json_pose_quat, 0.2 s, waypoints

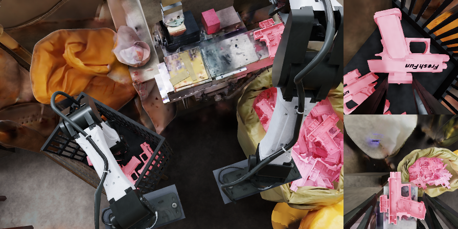R 373 -409 67, 0 -42 -91, -100 -2 1, 90. L 305 311 -387, 15 39 -91, 98 -19 8, 44. Camera -10 0 694, 34 1 -94, -30 -94 -12
{"right": {"position": [0.373, -0.409, 0.067], "rotation": [0.154, 0.697, -0.684, 0.152], "gripper": 0.090}, "left": {"position": [0.305, 0.311, -0.387], "rotation": [0.106, -0.748, -0.628, -0.188], "gripper": 0.044}}

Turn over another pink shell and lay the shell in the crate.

{"right": {"gripper": 0.091}, "left": {"position": [0.306, 0.312, -0.388], "rotation": [0.107, -0.746, -0.629, -0.189], "gripper": 0.030}}
